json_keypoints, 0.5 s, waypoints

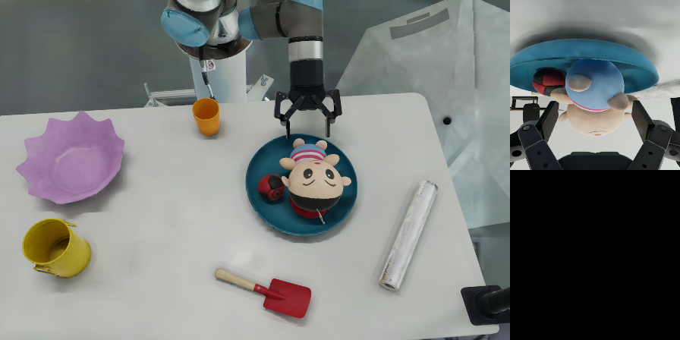R 286 379 79, 71 37 -60, -46 89 1, 88. Camera 792 470 887, -42 -18 -89, -41 91 1
{"arm": {"points": [201.4, 334.5, 150.7, 311.1, 331.2, 78.2, 261.6, 426.7, 78.9]}}

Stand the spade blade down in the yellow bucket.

{"arm": {"points": [248.9, 332.3, 250.8, 299.7, 327.4, 129.6, 268.9, 425.8, 160.6]}}
